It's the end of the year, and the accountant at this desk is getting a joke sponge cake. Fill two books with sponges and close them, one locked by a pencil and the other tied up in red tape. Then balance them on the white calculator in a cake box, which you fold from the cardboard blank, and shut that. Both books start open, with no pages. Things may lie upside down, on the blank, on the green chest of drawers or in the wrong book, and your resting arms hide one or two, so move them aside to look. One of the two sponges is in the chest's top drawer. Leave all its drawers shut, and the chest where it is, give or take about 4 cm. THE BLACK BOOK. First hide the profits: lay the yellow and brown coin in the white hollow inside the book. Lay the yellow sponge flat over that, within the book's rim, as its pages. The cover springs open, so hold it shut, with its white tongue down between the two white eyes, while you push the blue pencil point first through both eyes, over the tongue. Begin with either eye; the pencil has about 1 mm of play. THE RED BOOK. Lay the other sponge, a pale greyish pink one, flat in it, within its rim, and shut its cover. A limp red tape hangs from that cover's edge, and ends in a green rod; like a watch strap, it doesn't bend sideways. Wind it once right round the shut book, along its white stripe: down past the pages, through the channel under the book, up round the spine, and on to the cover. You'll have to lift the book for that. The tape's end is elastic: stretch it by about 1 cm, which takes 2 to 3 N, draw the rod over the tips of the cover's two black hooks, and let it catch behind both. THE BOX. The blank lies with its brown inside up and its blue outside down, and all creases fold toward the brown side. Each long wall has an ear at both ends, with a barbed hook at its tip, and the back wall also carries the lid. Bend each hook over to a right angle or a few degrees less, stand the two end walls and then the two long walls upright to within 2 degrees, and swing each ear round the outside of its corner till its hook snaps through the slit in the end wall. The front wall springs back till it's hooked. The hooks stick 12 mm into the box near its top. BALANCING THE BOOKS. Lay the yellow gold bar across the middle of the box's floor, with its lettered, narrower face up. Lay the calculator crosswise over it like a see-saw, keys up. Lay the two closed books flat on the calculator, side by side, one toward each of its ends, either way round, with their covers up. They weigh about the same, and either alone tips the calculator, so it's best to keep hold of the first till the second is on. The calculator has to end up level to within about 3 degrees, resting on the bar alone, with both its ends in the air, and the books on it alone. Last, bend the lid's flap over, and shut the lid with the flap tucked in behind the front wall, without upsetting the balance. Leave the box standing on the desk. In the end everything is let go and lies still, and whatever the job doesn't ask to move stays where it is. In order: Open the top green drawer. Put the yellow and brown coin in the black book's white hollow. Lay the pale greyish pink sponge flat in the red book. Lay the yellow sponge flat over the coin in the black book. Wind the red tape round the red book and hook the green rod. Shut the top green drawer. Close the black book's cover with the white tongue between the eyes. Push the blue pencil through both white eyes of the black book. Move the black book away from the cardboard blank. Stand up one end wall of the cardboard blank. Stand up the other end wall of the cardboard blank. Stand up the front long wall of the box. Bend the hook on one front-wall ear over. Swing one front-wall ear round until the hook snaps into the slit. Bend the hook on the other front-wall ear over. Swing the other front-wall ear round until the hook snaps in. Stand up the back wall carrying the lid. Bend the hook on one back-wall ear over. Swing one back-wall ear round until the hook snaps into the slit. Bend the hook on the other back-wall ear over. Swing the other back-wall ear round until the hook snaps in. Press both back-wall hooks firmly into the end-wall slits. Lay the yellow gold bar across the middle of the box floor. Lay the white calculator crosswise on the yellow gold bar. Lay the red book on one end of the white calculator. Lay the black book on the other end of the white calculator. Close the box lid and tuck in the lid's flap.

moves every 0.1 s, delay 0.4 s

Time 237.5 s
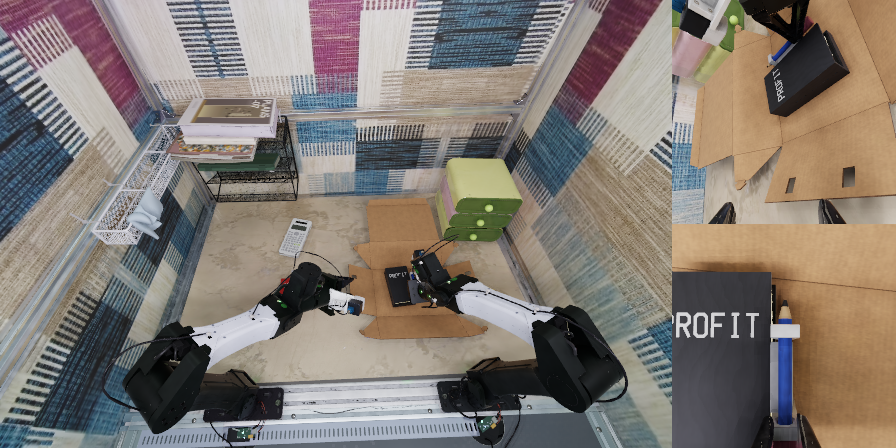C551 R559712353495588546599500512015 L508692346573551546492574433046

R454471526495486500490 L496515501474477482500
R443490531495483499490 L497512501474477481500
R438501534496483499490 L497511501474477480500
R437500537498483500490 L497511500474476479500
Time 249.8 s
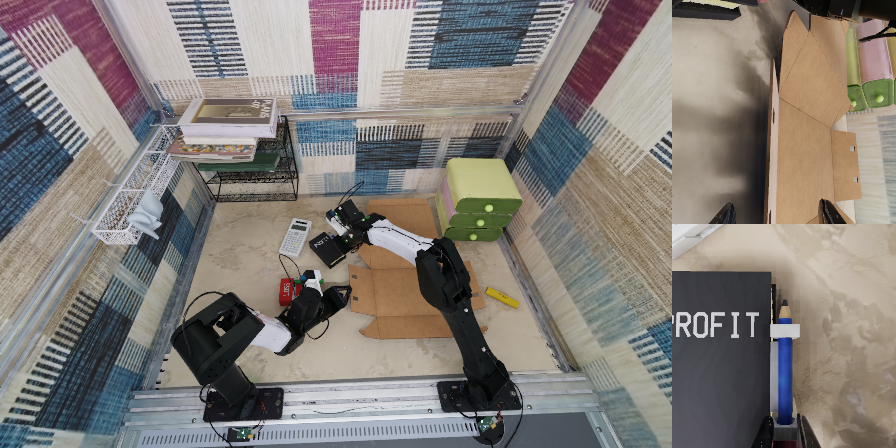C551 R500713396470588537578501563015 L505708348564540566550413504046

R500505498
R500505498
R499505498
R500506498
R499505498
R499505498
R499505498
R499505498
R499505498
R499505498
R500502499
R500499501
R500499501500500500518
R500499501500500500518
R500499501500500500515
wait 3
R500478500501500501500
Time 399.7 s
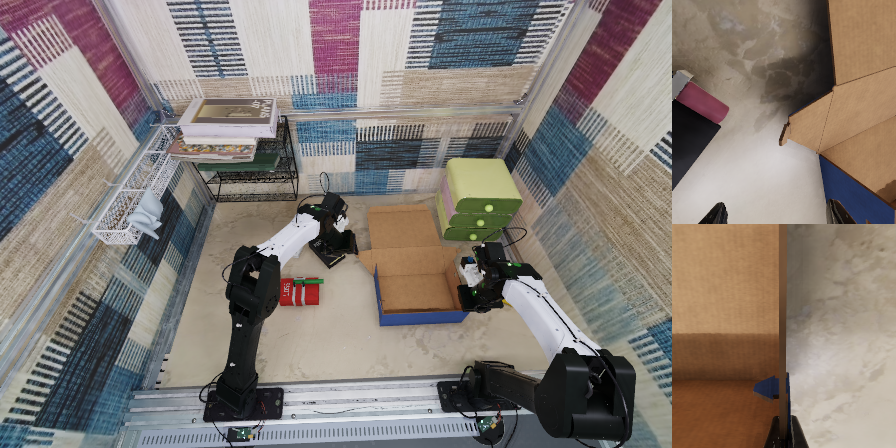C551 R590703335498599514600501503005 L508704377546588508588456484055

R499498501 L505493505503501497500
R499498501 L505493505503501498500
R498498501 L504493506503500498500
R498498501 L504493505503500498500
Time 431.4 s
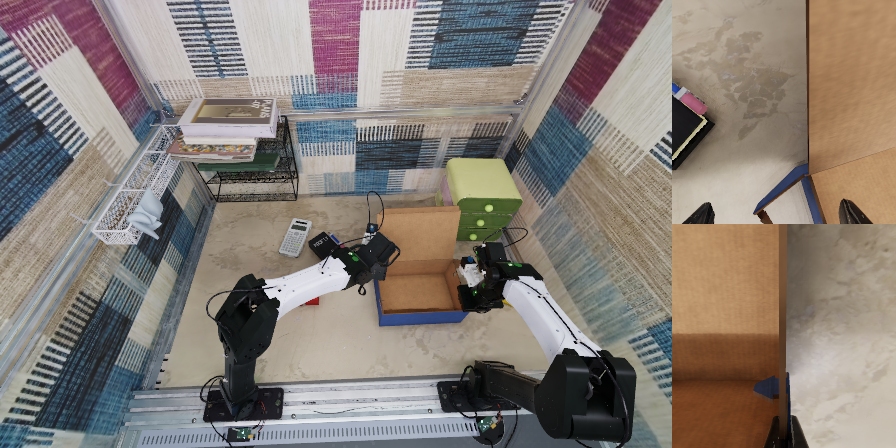C551 R590703335497599514600502504005 L521693365518577561596499473069

L511488502503508497500
L509491502503506497500
L508491502502505497500
L508491503502505497500
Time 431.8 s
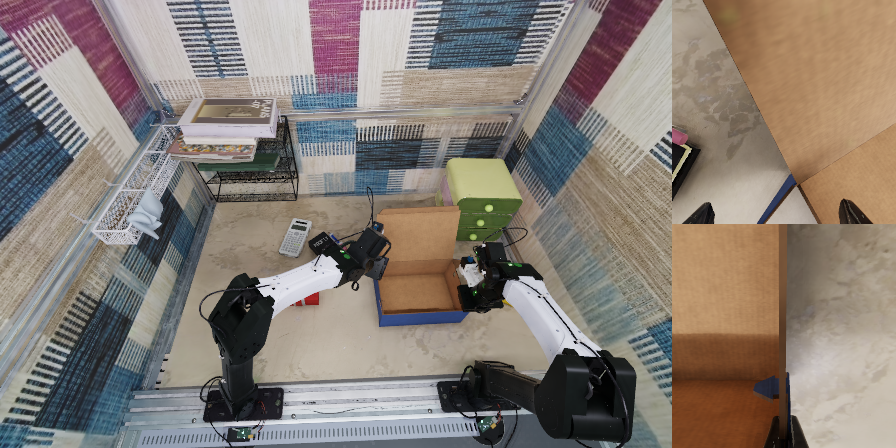C551 R590703335497599514600502504005 L523692367530576558589500454069

L507491503502505497500
L508491503502505497500
L508491503502505497500
L508491502502505497500
L508491503502505497500
L508491503502505497500
L508491503502505497500
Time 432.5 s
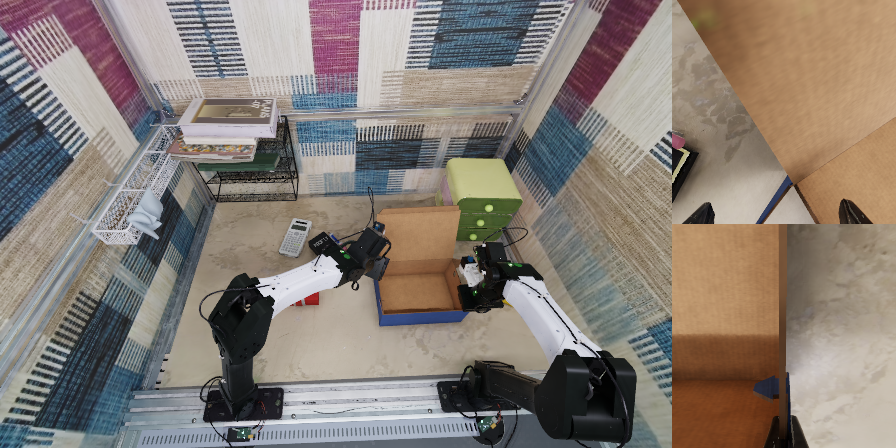C551 R590703335497599515600502504005 L523692367531576557588500453069

L508491503502505497500
L508491503502505497500
L508491502502504497500
L507491503502503497500
L505493503502501497500
L503494503502501498500
L502495503
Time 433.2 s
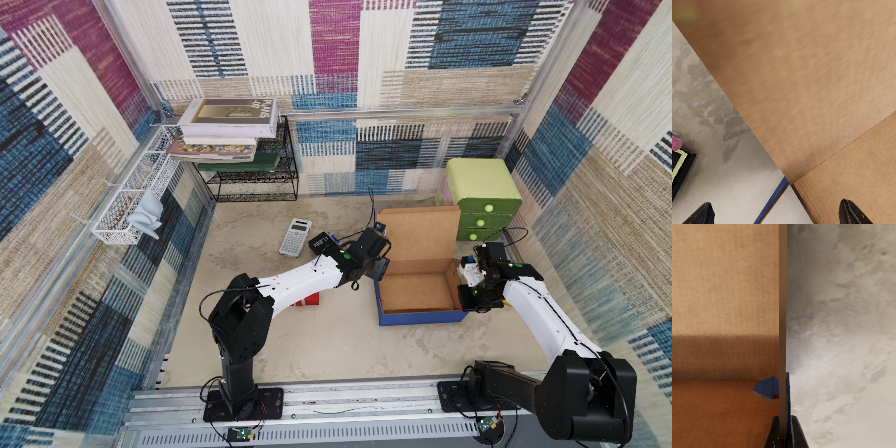C551 R590702335497599515600502504005 L524692366532576557587500450069

L502495502
L502495502
L502496502
L502496502
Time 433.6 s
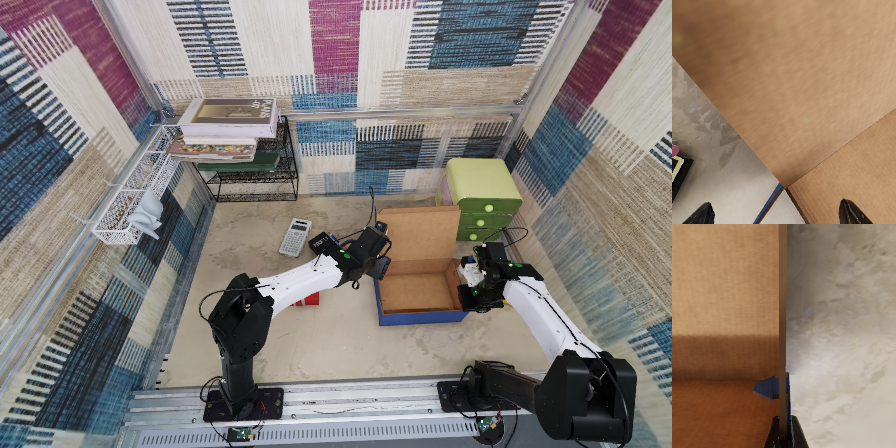C551 R590702335497599515600502504005 L525691367534575557586500449069

L502495502
L502496502
L502496502
L502496502
L502496502
L501496502
L501496502
L501496501
L501496501
L501497501
L501496501
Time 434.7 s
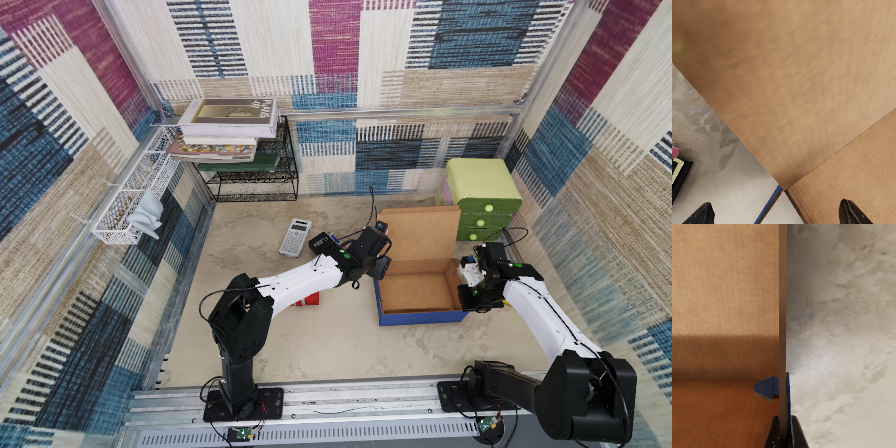C551 R590702335497599515600502504005 L525691367534575557586500449069

L501496501
L501496501
L501497501
L501497501
L501497501
L500497501
L499512500500498500500
L497525500500496501500
L495536499500495502500
L493538498499494503500
L495535499499495503500
L497530500499496502500
L497528499499497501500
L497529498499497502500
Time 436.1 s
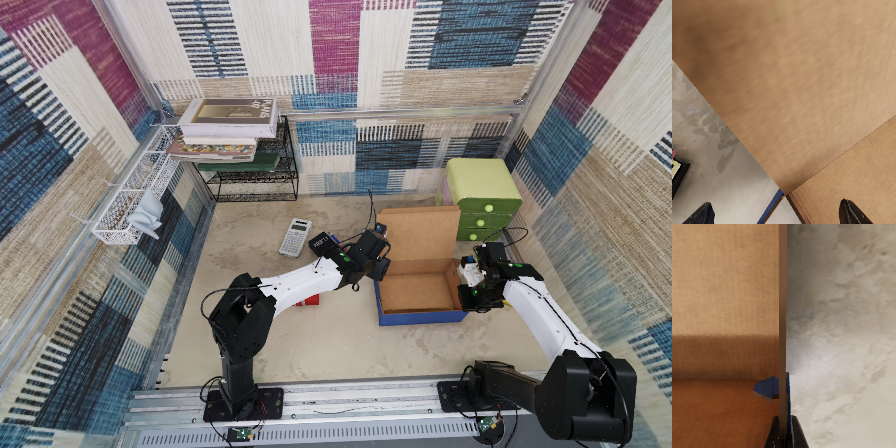C551 R590702335497599515600502504005 L525694367534574558587500450069

L496527497499498502500
L497522497499498502500
L497517497499498502500
L497509497499499501500
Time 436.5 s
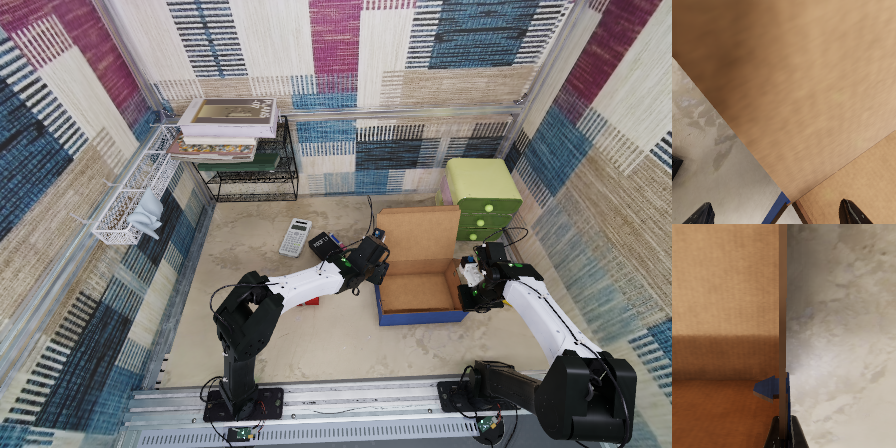C551 R590702335497599515600502504005 L524700368532574559588500452069

L498502497
L498503496
L498503496
L497503497
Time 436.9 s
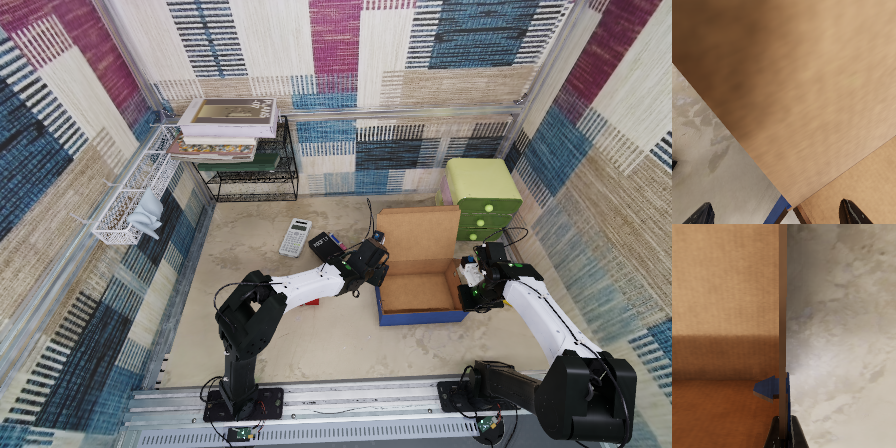C551 R590702335498599515600502504005 L525702368533573560588500452069

L497503497
L498503497
L498503497
L498503496
L498503497
L498503497
L498503497
L498503497
L498503497
L498503497
L498503497
L497501495499500500491
L495499494500500500491
L493497493500500500486
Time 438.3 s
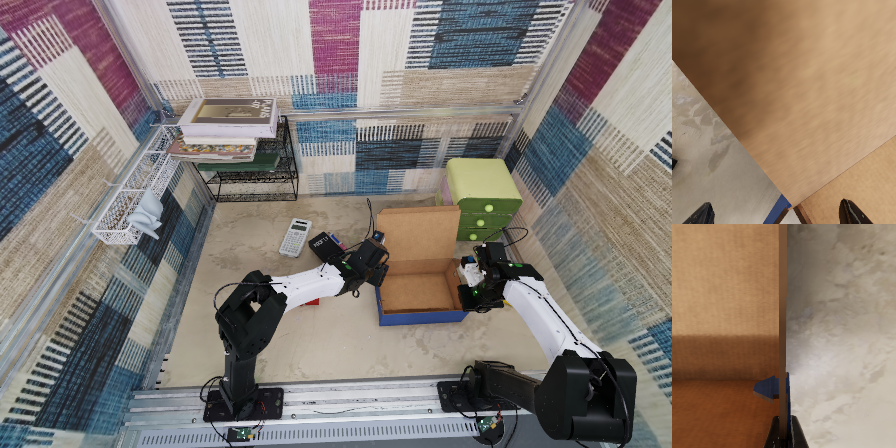C551 R590702335498599515600502504005 L524702368533573560588500452069

L491496494501499500491
L491502495500492502489
L492509497499485504494
L492513497498479505490
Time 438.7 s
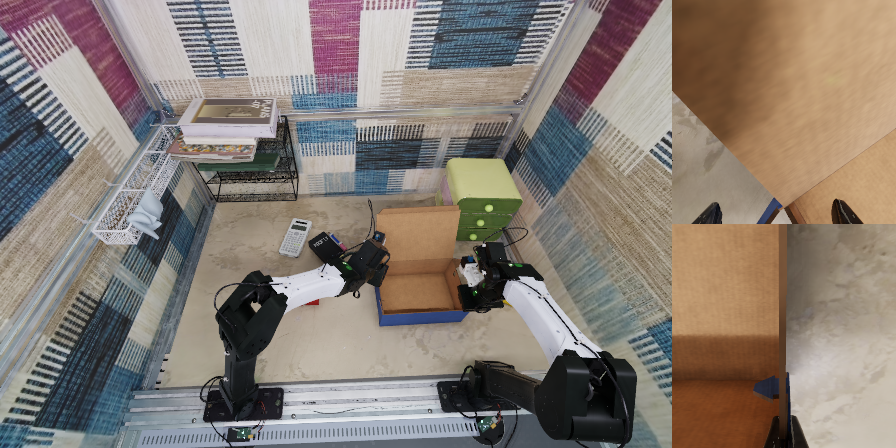C551 R590702335497599515600502505005 L525702367534573559588499452059

L493516498498477505493
L493517498498476504489
L492516496498476504493
L493514495498476503489
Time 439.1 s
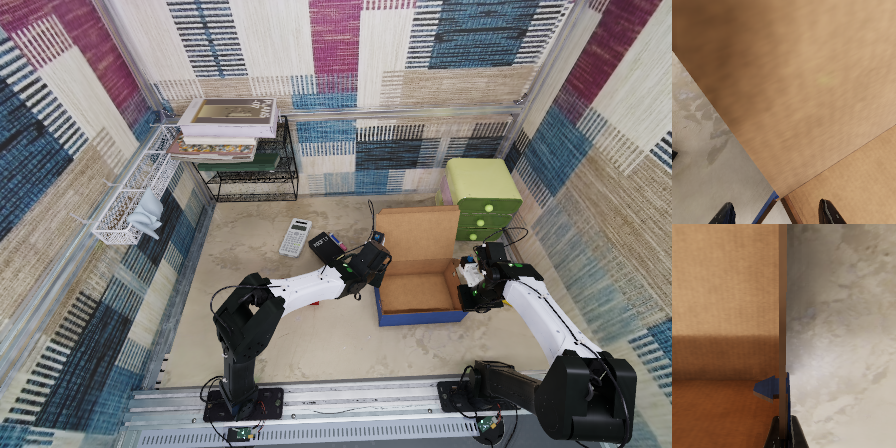C551 R590702335497599515600503505005 L525700366530573562591499458045

L493513495498476503493
R498500501 L494513495498477503490
R498500501 L493514495498477503493
R497500501 L494515494498483503488
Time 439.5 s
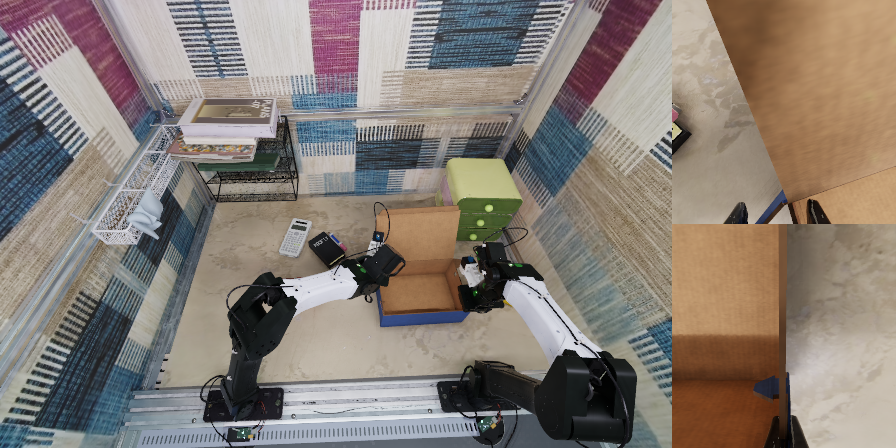C551 R591703335499599515600501505005 L525701367515573567598500479031

R497500501 L494516493498489504492
R497500501 L494517493497494505492
R497499501 L494518495497496506500
R497500501 L494518495497498506500
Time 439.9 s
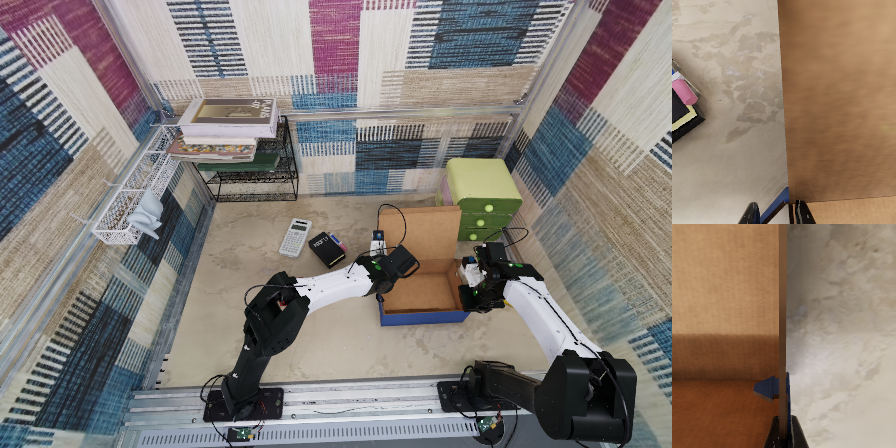C551 R591703335499599515600500503005 L526700367501572569600499500018

L493516496497498506500
L492511497498499504500
L493507498498500503500
L493508498498500503494
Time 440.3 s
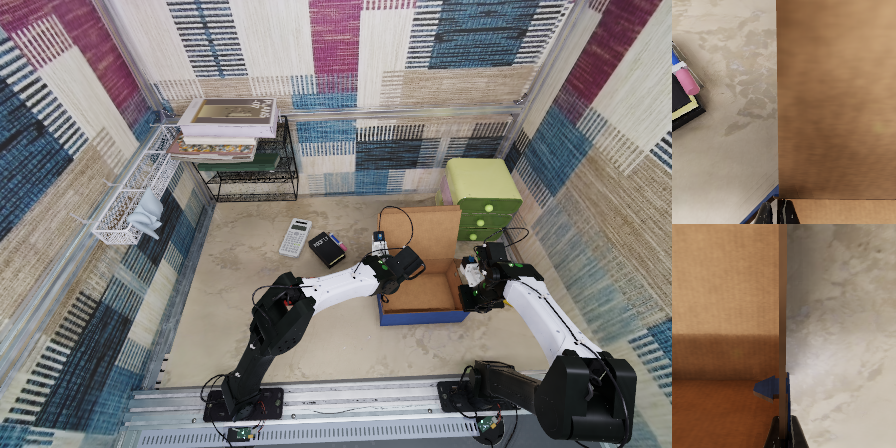C551 R591703335498599515600501503005 L528701366498572569600498506006

L493508498498500503495
L493508498498500502500
L493508498
L493508497
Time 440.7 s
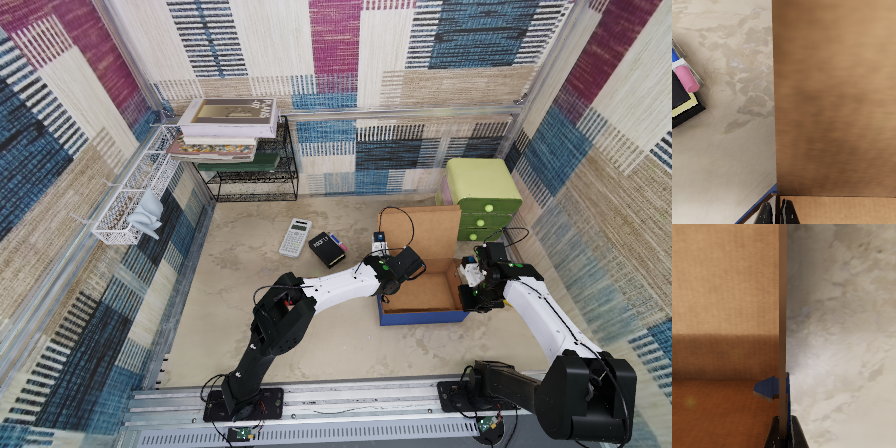C551 R590703335498599515600502503005 L528701366497573569600498506005

L494508497
L494508497
L493508497
L493508497
L493508497
L493507497
L493507497
L494506497
L494506497
L494506498
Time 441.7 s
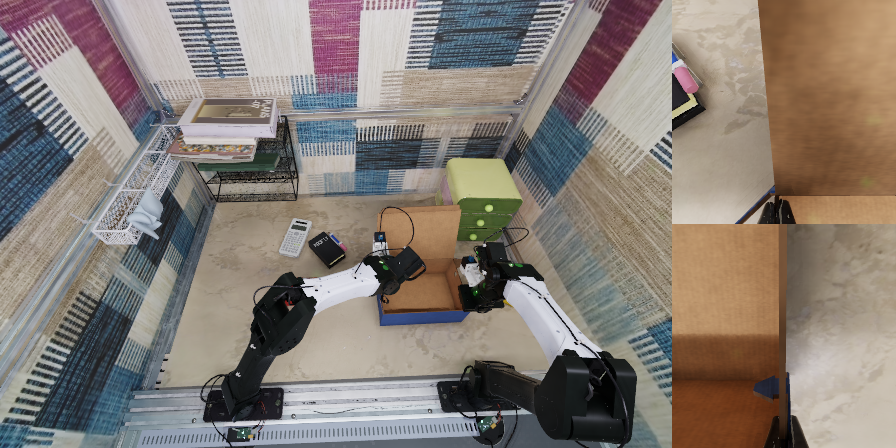C551 R590703335498599515600501504005 L528701366498573568600499505003

L493506498
L494506497
L494506497
L494506497
L494506497
L494506497
L494506497
L497508498498499503514
L500510499497499504509
L500509499497499504505
R504500498499501497496 L500508501498499504500
R505500498499501497496 L500503501499499502500
R505500498499501497496 L500498502500500500500
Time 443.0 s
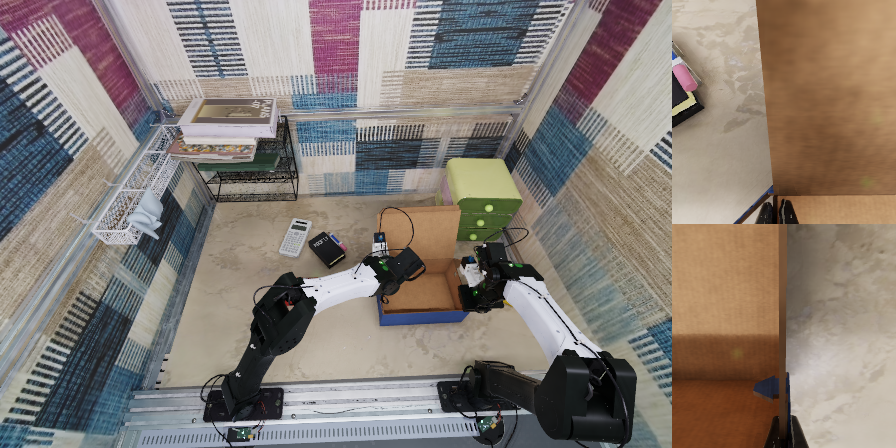C551 R590703335496599515600503504005 L528701366497573568600499505009

R505500498499501497496 L500499502
R505500498499501497496
R505500498499501497496
R504500498499501497496
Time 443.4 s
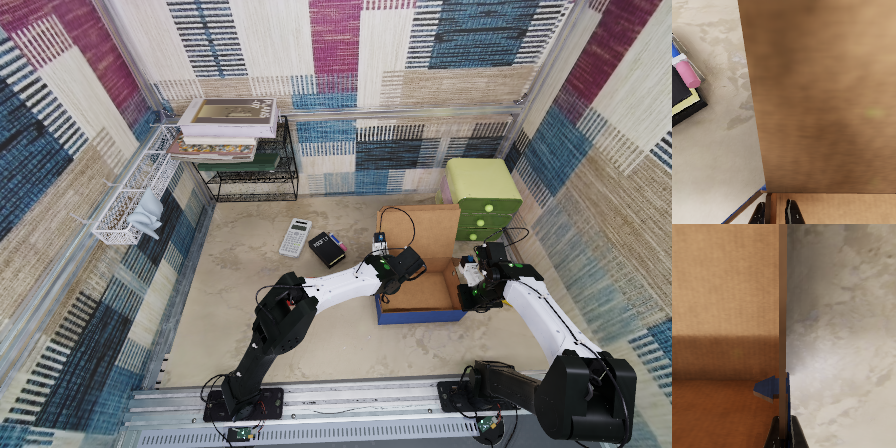C551 R589702335495599516600504504005 L527702366496574567600500506011

R504500498499501497496
R504500498 L501488501
R503500498 L501476501501500499500
R502500498 L501468501
R502500498 L499466500502500498500
R502500498 L497474499501504499511
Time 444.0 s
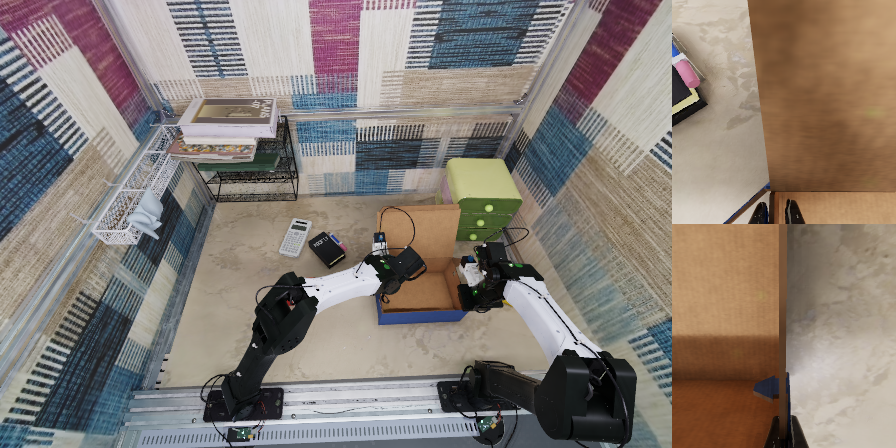C551 R590703335496599516600503504005 L527702365496574567600500506011

R502500498 L496480498500508498511
R502500498 L494486498500513499532
R502500498 L494492499500517499527
L495493501502520499520
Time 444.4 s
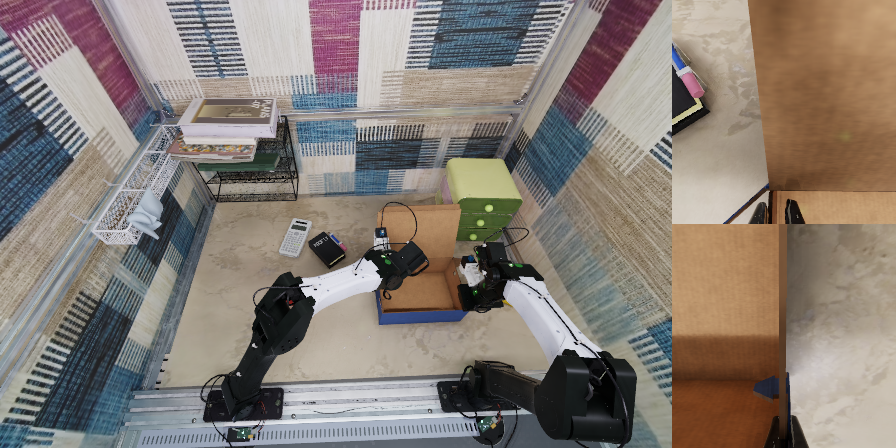C551 R590703335497599516600503504005 L528696366497574567600499506013

L498492502503523498507
L503489502503518497500
L507487503503512497500
L509490504503507498500
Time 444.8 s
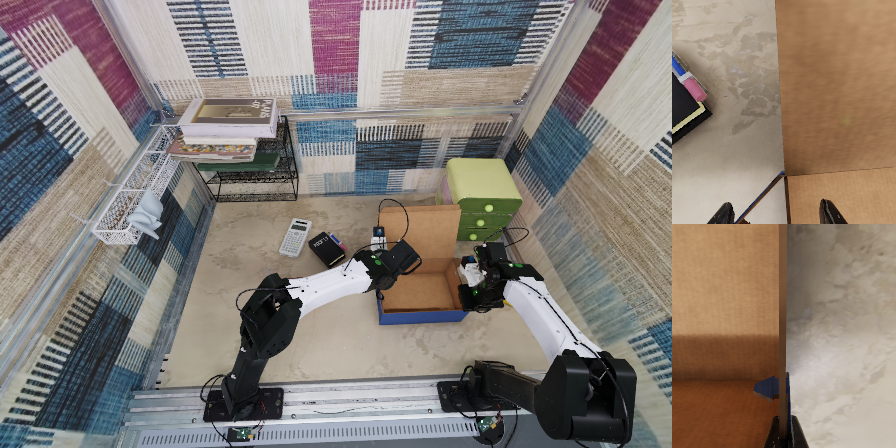C551 R590703335497599515600502503005 L525694364504575566600499495049

L506497502502503500500
L504499502
L503499502
L502499503
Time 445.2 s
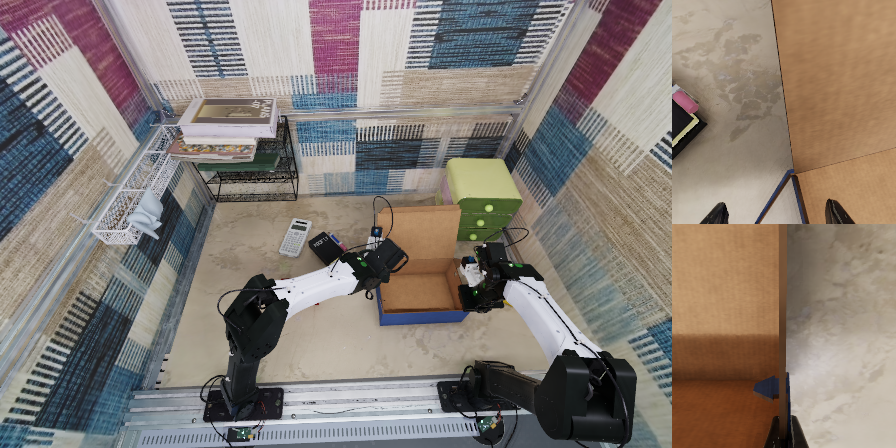C551 R590703335498599515600502503005 L524694365514575565598499480054

L502499503
L503499502
L503499502
L502499502
L501499502
L501499502
L501500502
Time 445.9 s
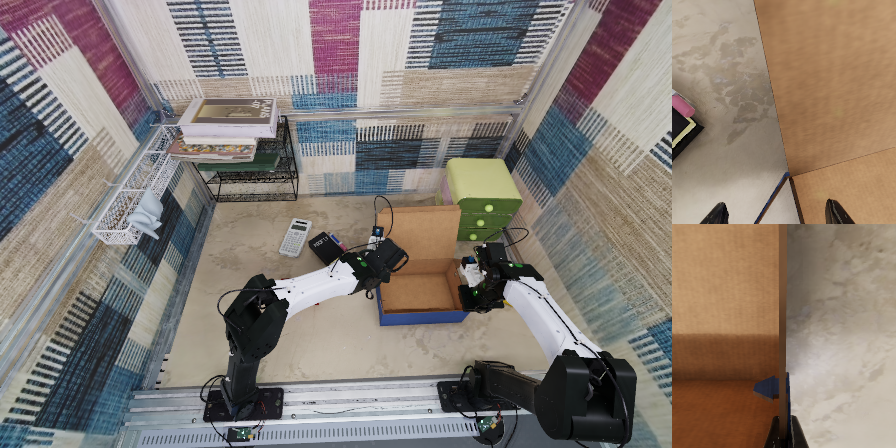C551 R590703335498599515600502503005 L525694365515575565598499479054

L501500502
L501500502
L502500502
L501500502
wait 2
L501506502500504500500
L501512503500508499500
L500524502499508500500
L499529501499506500500
L503518502500504499500
L505518501500503499500
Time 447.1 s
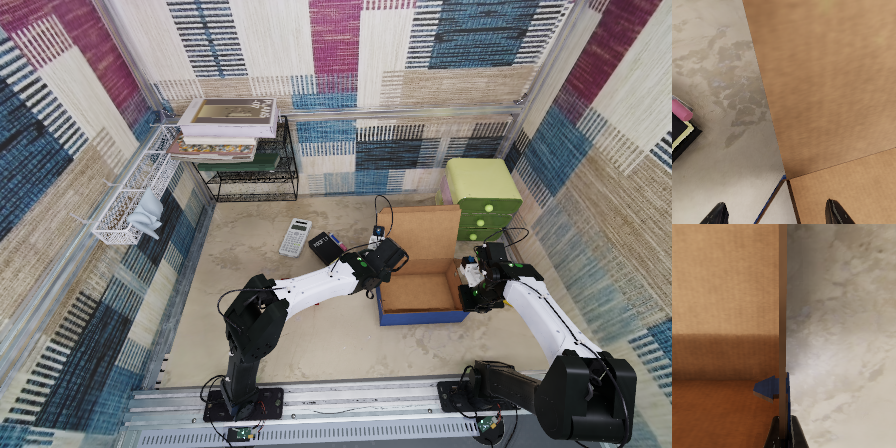C551 R590703335498599515600502503005 L525694365516574565597499477054

L504520501
L501525500498501501500
L500526499497501502500
L500519499498501502500
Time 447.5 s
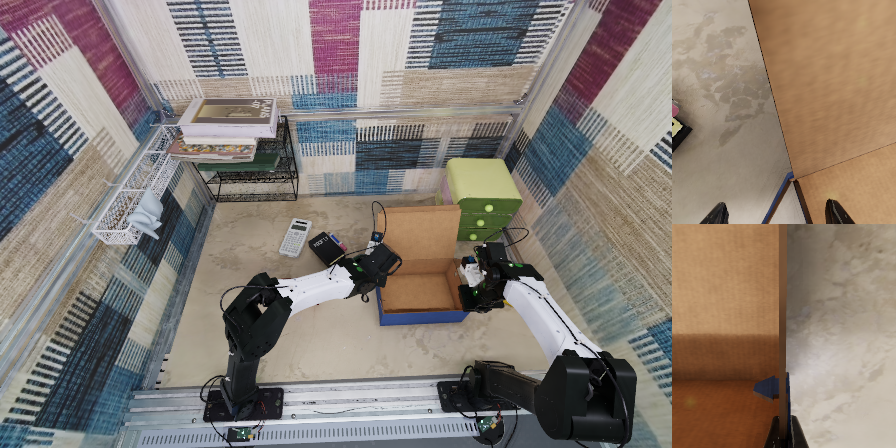C551 R590703335498599515600502503005 L524701365519574564596499472054

L498515499
L498505499499500501500
L498497500500499500500
L498497500
